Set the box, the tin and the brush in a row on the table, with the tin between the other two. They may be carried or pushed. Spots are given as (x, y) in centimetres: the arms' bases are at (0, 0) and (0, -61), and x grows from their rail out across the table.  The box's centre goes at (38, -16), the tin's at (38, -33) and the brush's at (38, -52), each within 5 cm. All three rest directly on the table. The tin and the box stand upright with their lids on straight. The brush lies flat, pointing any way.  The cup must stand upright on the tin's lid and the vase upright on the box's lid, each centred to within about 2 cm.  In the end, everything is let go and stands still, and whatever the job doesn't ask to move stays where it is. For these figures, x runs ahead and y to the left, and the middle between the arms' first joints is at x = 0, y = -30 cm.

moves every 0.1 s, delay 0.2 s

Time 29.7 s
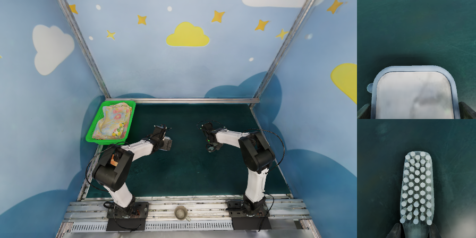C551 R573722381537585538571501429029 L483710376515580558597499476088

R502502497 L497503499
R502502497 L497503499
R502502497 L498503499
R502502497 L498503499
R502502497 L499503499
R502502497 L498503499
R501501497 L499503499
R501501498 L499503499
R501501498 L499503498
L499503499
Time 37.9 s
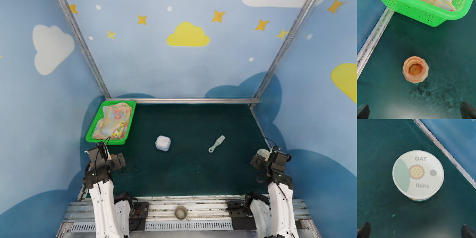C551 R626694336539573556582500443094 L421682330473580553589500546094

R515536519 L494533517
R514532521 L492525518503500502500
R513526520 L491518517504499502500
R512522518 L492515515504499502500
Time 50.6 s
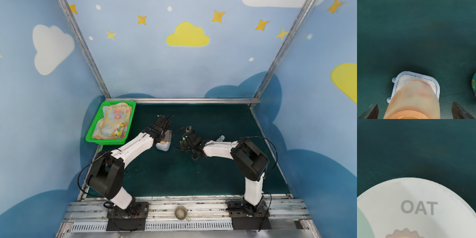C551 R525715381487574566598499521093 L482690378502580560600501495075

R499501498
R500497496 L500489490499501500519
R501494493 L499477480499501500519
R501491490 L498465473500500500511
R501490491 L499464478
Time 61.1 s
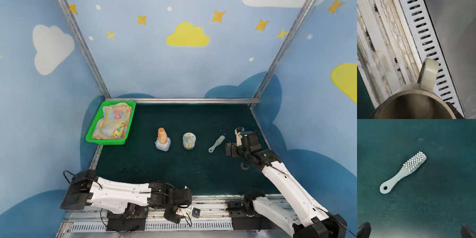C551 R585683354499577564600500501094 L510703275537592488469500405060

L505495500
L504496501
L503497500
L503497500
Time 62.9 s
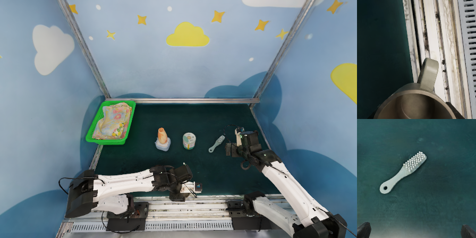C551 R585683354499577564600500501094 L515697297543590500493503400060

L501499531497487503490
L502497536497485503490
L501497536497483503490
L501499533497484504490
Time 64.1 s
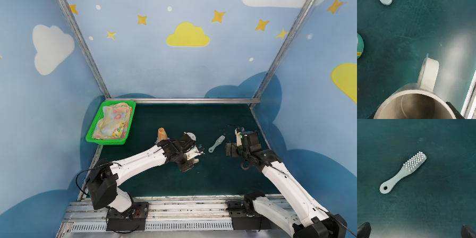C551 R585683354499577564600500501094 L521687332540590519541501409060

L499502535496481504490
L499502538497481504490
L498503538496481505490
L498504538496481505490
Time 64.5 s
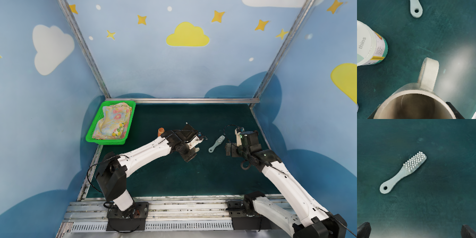C551 R585683354499577564600500501094 L523683344537590525557500418060

L497506540496481505490
L496508540496482505490
L497509541496482505490
L496511530496486505490
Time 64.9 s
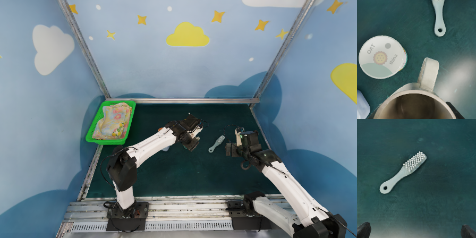C551 R585683354499577564600500501094 L525680358532589531570500429060

L495519527496489505490
L494526523495491505490
L496528525496492504490
L496528524496493504490
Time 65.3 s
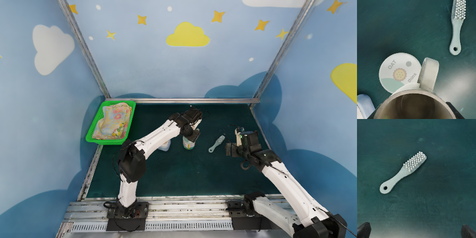C551 R585683354499577564600500501094 L526679369528590535579499439060

L497524518497494504490
L498522511498496503490
L497523505498497503490
L497524502498498503490
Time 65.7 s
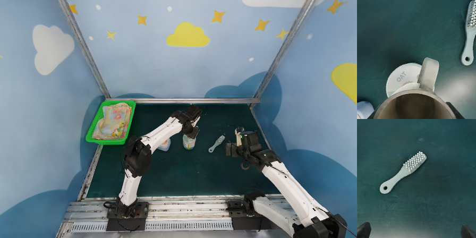C551 R585683354499577564600500501094 L526684376525590535582499443060

L496527501497498504490
L496526501497499504490
L496526501498499504490
L496528501497499504490
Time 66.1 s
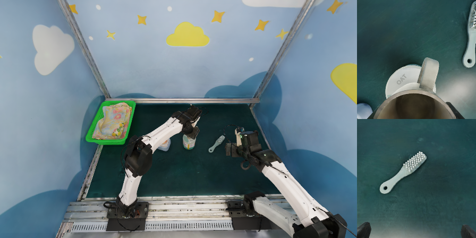C551 R585683354499577564600500501094 L527685377525590535583499444060

L495528500497499504490
L496524501498499504490
L496524501498499504490
L496522501498499504490
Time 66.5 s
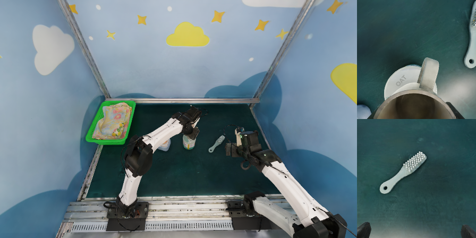C551 R585683354499577564600500501094 L527687377525590535583499444060

L496521500497499504490
L495521500497499504490
L495521499497499504490
L495519499497499504490
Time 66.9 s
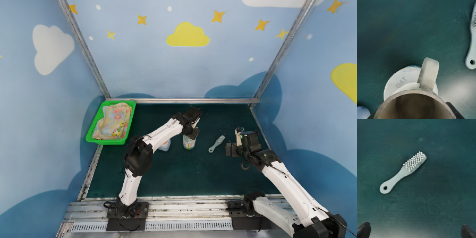C551 R585683354499577564600500501094 L527688377525590536583499444060

L497513500498499503490
L498505501
hold
hold
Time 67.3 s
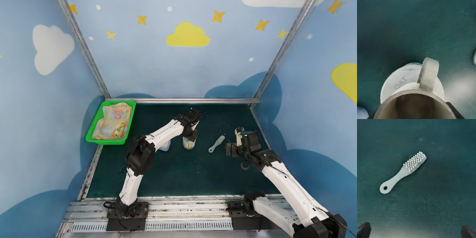C551 R585683354499577564600500501094 L526693377521592533583501445060

hold
L499499500500500500526
L499499500500500500526
L499499500500500500523
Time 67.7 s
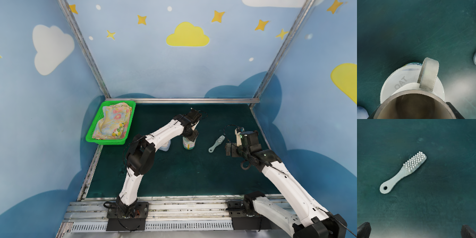C551 R585683354499577564600500501094 L526693377521592533583501445060

hold
hold
L501499499
hold
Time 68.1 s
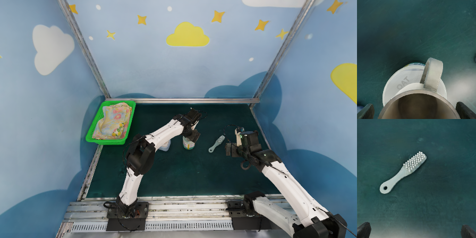C551 R585683354499577564600500501094 L525693377521592534584501445084

L496479491500500499511
L490459483500500499511
L486440476500500499506
L484422473
L488435480502500497500
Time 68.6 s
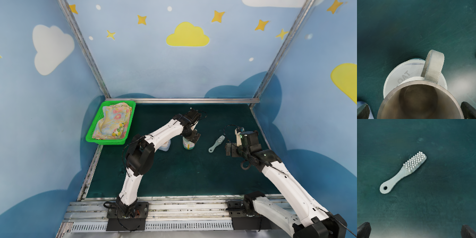C551 R585683354499577564600500501094 L524692375519593532584501445094

L490461484
L493488488
L496499491497501502500
L498498494
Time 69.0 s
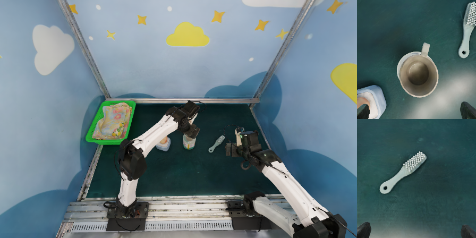C551 R585683354499577564600500501094 L521674372522591536584500446094

L499497495
L500496497
L501496497
L502495499
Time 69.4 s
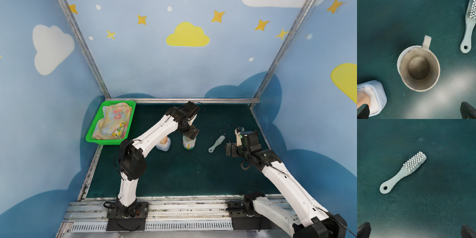C551 R585683354499577564600500501094 L520674371521592533584501446094

L502495499
L502495499
L502497499
L501497500
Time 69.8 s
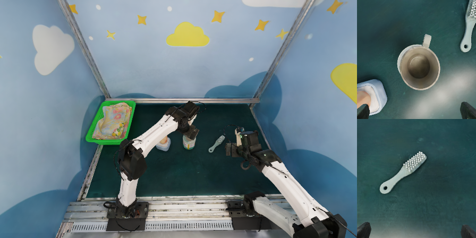C551 R585683354499577564600500501094 L519674370520592533584501446094

L501497500
L500497500
L500497500
L500497500
L500498500
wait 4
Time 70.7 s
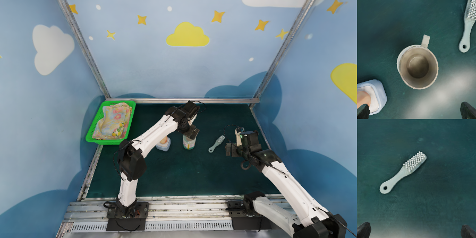C551 R585683354499577564600500501094 L520673370521592534584501446094

hold
hold
hold
hold
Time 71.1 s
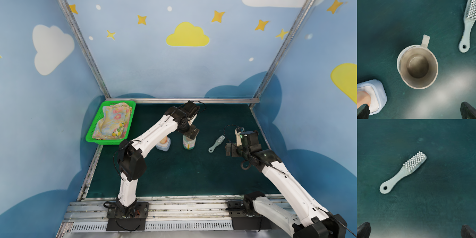C551 R585683354499577564600500501094 L520673370521592534584501446094

hold
hold
hold
hold
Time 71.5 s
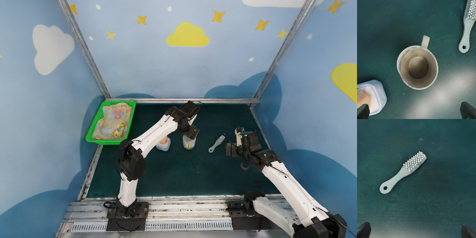C551 R585683354499577564600500501094 L520673370521592534584501446094

hold
hold
hold
hold
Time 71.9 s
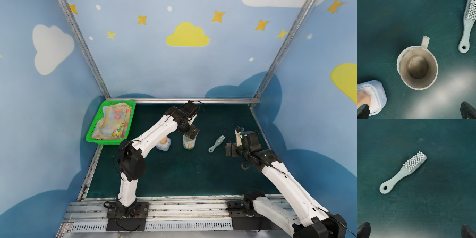C551 R585683354499577564600500501094 L520673370521592534584501446094

done
